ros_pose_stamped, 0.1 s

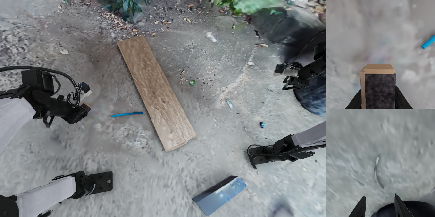R 314 -595 70, 2 -3 -100, 83 -55 4, 40. L 286 406 72, 20 -15 -97, -65 -76 -2, 39. Camera 60 134 632, 33 -12 -93, -15 -99 8
right_pose: {position: {x: 0.3138, y: -0.5945, z: 0.0704}, orientation: {x: 0.881, y: 0.473, z: 0.001, w: 0.020}}
right_gripper: {position: 0.0396}
left_pose: {position: {x: 0.2856, y: 0.4064, z: 0.0721}, orientation: {x: 0.930, y: -0.345, z: 0.121, w: 0.034}}
left_gripper: {position: 0.0386}

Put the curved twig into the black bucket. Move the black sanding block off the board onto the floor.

right_pose: {position: {x: 0.3137, y: -0.5947, z: 0.0705}, orientation: {x: 0.881, y: 0.473, z: 0.000, w: 0.021}}
right_gripper: {position: 0.0397}
left_pose: {position: {x: 0.2730, y: 0.4057, z: 0.0545}, orientation: {x: 0.929, y: -0.349, z: 0.106, w: 0.065}}
left_gripper: {position: 0.0327}
